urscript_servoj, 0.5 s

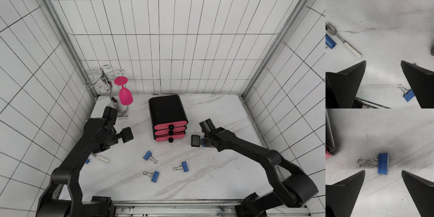R joints 26 94 53 -29 11 28, 327 -185 50, 40 -3 -92, -9 -100 -1, 70. L joints -4 82 65 -63 -3 -27, 279 292 136, 19 4 -98, 39 -92 4, 67. Camera -41 58 802, 64 0 -77, 0 -100 0
servoj([0.4459, 1.6341, 0.9304, -0.5058, 0.1977, 0.4963]) # right
rq_move(48) # right
servoj([-0.0679, 1.4346, 1.1409, -1.0923, -0.0552, -0.4744]) # left
rq_move(57) # left

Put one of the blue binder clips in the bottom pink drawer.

servoj([0.4668, 1.6234, 0.9308, -0.5178, 0.2013, 0.5039]) # right
rq_move(53) # right
rq_move(54) # left
